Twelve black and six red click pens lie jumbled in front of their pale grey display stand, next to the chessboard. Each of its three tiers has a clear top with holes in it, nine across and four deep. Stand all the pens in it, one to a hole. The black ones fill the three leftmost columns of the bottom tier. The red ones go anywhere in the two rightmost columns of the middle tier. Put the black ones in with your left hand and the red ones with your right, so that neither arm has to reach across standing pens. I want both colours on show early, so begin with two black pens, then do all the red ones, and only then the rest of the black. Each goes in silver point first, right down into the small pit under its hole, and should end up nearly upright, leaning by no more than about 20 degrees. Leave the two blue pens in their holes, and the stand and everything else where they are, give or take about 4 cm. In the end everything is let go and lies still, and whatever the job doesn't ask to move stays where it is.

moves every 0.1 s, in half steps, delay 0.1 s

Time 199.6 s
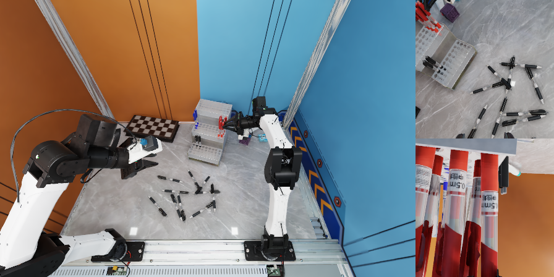C550 R519658406411541519482506402016 L459617329563567539525529408028

R502508500
hold
hold
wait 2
R502500498500500500514
R502500498500500500506
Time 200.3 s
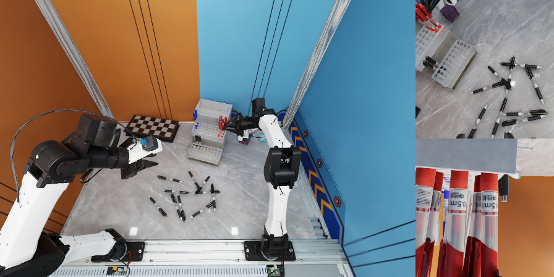C550 R519660406411541519482505402016 L459617329563567539525529408028

hold
R500494500
R500492500
R500492500
R500492500
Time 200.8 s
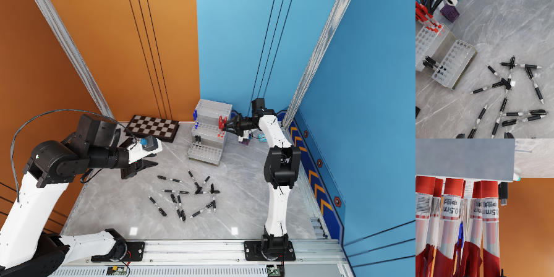C550 R519661406411542519481504402021 L459617329563567539525529408028

R504490499
R511486498
R528474493502498500500
R542460489504498501500
R545446477519490493506
R539448464531482487506
R506452444551468474500
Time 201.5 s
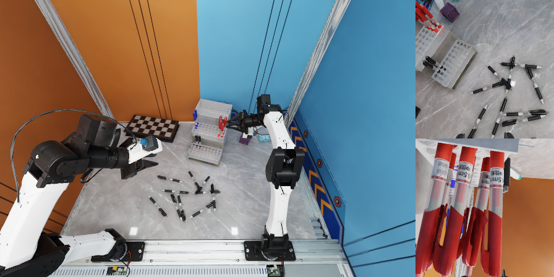C550 R524654405412543520483513402025 L459617329563567539525529408028

R483452432571456464500
R467444421587448454500
R460426412600440450500
R465420407606436449500 L512508512490494498505
R475430408604436449500 L524518524480488499505
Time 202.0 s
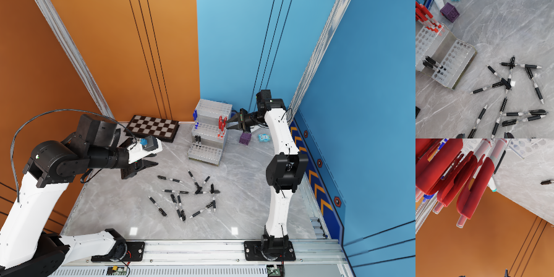C550 R520645393417553518517554417027 L459617329563568539526529408029

R483444412602434449500 L552544552455470500500
R486454414601432446500 L573562571439456502500
R491456413599430446500 L586588580428442506500
R497456412599428444500 L586604576423434509500
R504456409597426444500 L582614563427428514500
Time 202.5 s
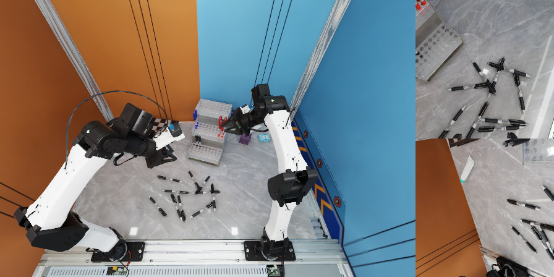C550 R515633377426564521560577477027 L472629341555579526542501409032

R508456408597426444500 L580618554430424516500
R514460409595424443500 L576626542436422519500
R518462410593424443500 L571632533441422524500
R521466412589424442500 L563640521446422529500
R524472417585426442500 L560644516452422532500
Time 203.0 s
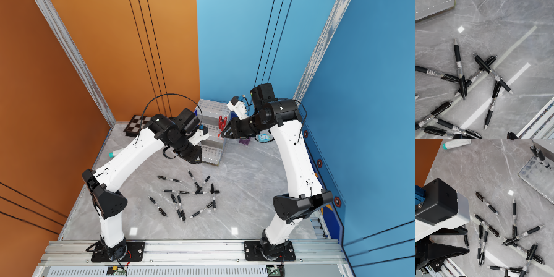C550 R515624360436571529574547549027 L491654352537593509576476439032

R523480435567440451500 L550652505457422537500
R522488453552454460500 L545656498463422540500
R516496476533472475500 L532654489468426543500
R510500490519486485500 L525650484474428544500
R505500495510494492500 L509618483481440537500
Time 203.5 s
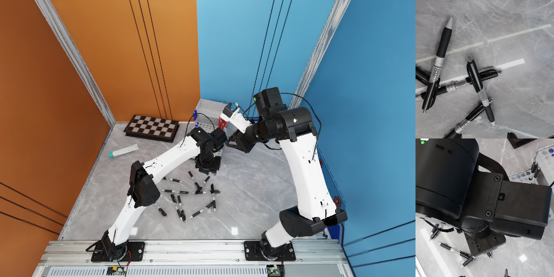C550 R518620349443575535558507581027 L505685353516599495597483482032

R503496494507496495500 L497588483488452532500
R501494494506498499500 L486546489494468523500
R501494494 L484518497497480516500
R501494496 L480508499498490514500
R500492498 L478510496498494514500
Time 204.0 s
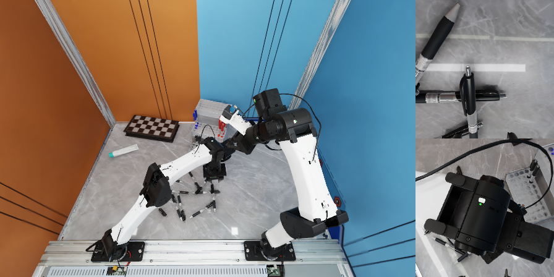C550 R519620348444575535557504582027 L509697351508599492600492505032

R497494504 L477518492495496515500
R497498506 L475522490495496515500
R497500504 L479518492496498513500
R499500504 L485512495496500510500
L489508496497500508500
